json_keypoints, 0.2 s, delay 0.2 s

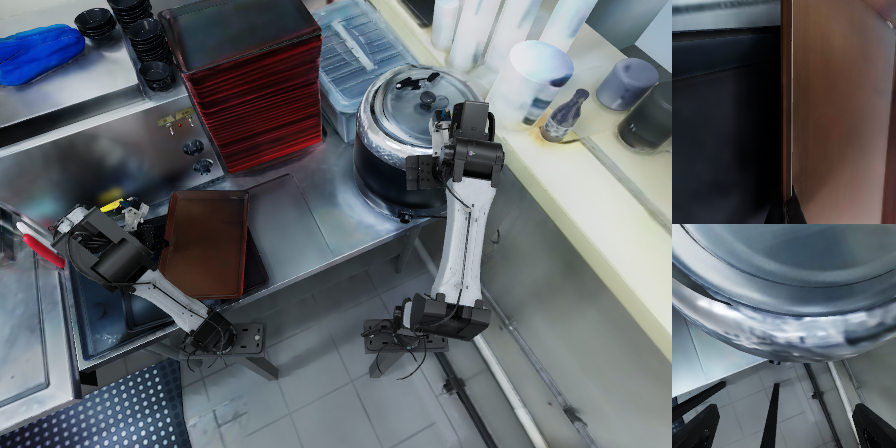R 274 -269 324, 50 1 -87, 3 -100 0, 95. L 251 406 55, 32 -49 -81, 5 -85 53, 2. Camera -188 -48 992, 46 -1 -89, -3 -100 0
{"right": {"points": [214.0, -270.3, 427.7, 272.3, -211.8, 323.5, 275.7, -326.3, 324.1]}, "left": {"points": [212.6, 464.8, 153.2, 251.0, 397.0, 61.3, 250.0, 416.0, 49.5]}}

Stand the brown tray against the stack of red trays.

{"right": {"points": [214.0, -270.3, 427.7, 272.4, -211.8, 323.6, 275.8, -326.3, 324.1]}, "left": {"points": [187.9, 444.3, 193.3, 234.7, 380.5, 102.5, 234.7, 397.9, 92.6]}}
